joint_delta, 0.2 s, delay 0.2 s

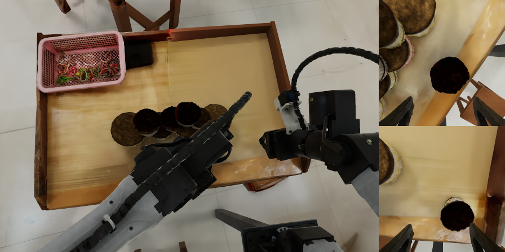R joints -1 72 46 -47 -4 -7, 257 -264 93, 30 6 -95, 12 -99 -2, 72. L joints -55 98 70 -44 2 1, 212 -42 94, 16 -27 -95, -83 -55 2, 78. Camera 159 21 636, 26 -12 -96, -10 -99 10

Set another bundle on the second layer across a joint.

R460485467534508488501 L479534513528482490501
